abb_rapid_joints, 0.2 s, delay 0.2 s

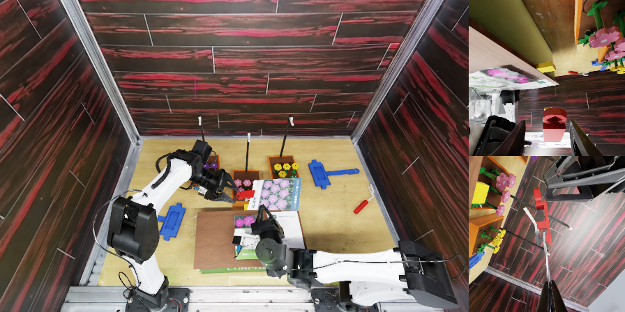R joints 77 77 38 19 70 -100, 219 -34 237, 99 12 -11, 4 48 87, 3. L joints -21 102 85 -62 51 -97, 293 59 193, -16 -77 -61, 96 -27 9, 47. Camera -116 53 914, 63 0 -78, 0 -100 0
T_ROB_R: MoveAbsJ [77.4,76.5,38.1,19.2,70.1,-100.3], vmax, fine, tool0;
T_ROB_R: g_MoveTo 2.9;
T_ROB_L: MoveAbsJ [-20.8,101.5,84.6,-62.0,51.4,-96.9], vmax, fine, tool0;
T_ROB_L: g_MoveTo 47.2;

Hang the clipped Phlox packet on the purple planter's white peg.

T_ROB_R: g_MoveTo 0.0;
T_ROB_L: MoveAbsJ [-22.3,101.7,82.4,-56.0,51.1,-99.9], vmax, fine, tool0;
T_ROB_L: g_MoveTo 48.0;
